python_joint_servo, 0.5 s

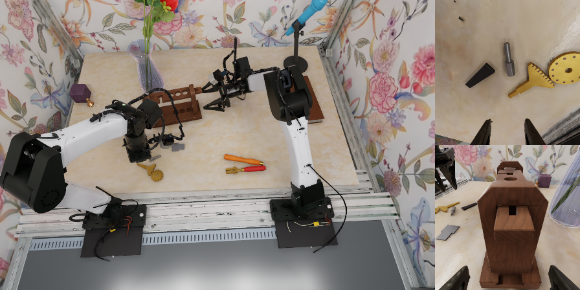R joints 17 139 92 -10 -79 -56, 421 2 73, -19 97 -17, 98 19 0, 77. L joints -32 81 50 -62 -12 41, 191 227 71, 7 20 -98, -95 -29 -13, 35. Camera -191 -34 829, 47 -1 -88, -4 -100 -1
right.servo_j([0.292, 2.427, 1.607, -0.174, -1.378, -0.980])
right.gripper.move(0.077)
left.servo_j([-0.557, 1.414, 0.870, -1.090, -0.207, 0.714])
left.gripper.move(0.035)

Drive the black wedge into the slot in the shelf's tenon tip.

right.gripper.move(0.078)
left.servo_j([-0.625, 1.496, 0.951, -1.097, -0.288, 1.140])
left.gripper.move(0.036)
